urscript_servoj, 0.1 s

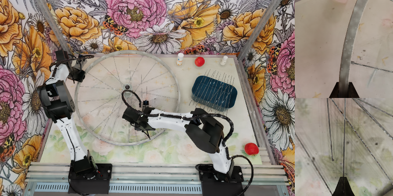R joints 63 120 84 -44 19 62, 239 50 33, 36 -1 -93, -1 -100 0, 1. L joints 18 130 106 -41 15 36, 522 434 68, 46 -12 -88, -33 -94 -5, 13. Camera -124 29 928, 51 1 -86, 2 -100 -1
servoj([1.1045, 2.0903, 1.4657, -0.7733, 0.3245, 1.0840]) # right
rq_move(253) # right
servoj([0.3165, 2.2757, 1.8441, -0.7135, 0.2624, 0.6208]) # left
rq_move(219) # left

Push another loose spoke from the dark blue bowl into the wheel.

servoj([1.0748, 2.0996, 1.4777, -0.7186, 0.3543, 1.0347]) # right
rq_move(255) # right
servoj([0.3134, 2.2760, 1.8446, -0.7120, 0.2696, 0.6352]) # left
rq_move(233) # left
